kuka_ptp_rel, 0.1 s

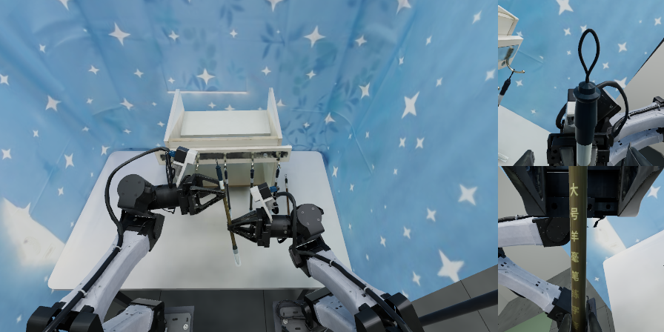R joints 18 58 20 51 -70 45, 175 -4 271, 2 100 8, 84 3 -54, 10. L joints -10 65 41 43 77 -53, 230 22 355, 5 -100 8, -83 0 55, 66. Camera -120 -27 849, 65 -4 -76, -5 -100 1

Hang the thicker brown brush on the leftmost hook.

R: PTP_REL {A1 -0.01, A2 0.00, A3 0.19, A4 -0.04, A5 0.08, A6 -0.18}
R: GRIP(0.0)
L: PTP_REL {A1 -0.05, A2 -0.08, A3 -0.16, A4 0.22, A5 -0.18, A6 -0.21}
